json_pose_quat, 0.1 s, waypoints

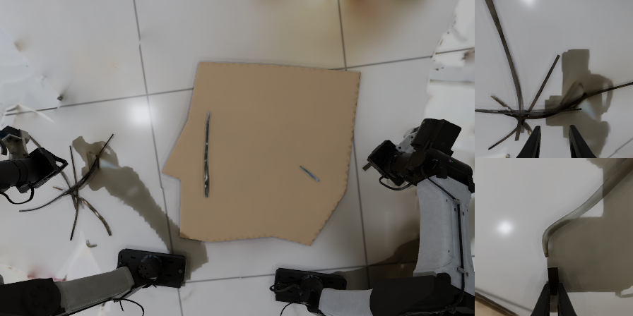R 376 -366 13, -1 1 -100, -62 -78 0, 9. L 272 477 88, -1 -1 -100, 64 -77 0, 31. Camera 397 -13 746, -8 4 -100, 11 -99 -5
{"right": {"position": [0.376, -0.366, 0.013], "rotation": [0.002, -0.944, 0.329, 0.004], "gripper": 0.009}, "left": {"position": [0.272, 0.477, 0.088], "rotation": [0.004, 0.940, 0.340, -0.005], "gripper": 0.031}}

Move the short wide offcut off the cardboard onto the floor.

{"right": {"rotation": [0.005, -0.944, 0.329, 0.004], "gripper": 0.000}, "left": {"position": [0.264, 0.499, 0.089], "rotation": [0.009, 0.941, 0.337, -0.007], "gripper": 0.032}}
